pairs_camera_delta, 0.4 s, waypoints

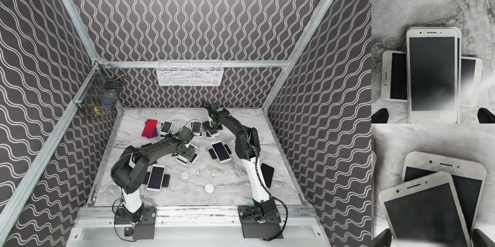R 179 41 1087, -4 38 93, 99 -10 9, 80. L -5 170 920, 19 34 92, 86 40 -32, 89. Camera 900, 0 -62 -78

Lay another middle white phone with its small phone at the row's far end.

R: position x=+1 y=-19 z=-5 rotation rx=+3.6 ry=+0.5 rz=+0.6 grip=-41 | L: position x=+0 y=+0 z=+0 rotation rx=+0.0 ry=-0.1 rz=-0.1 grip=+1
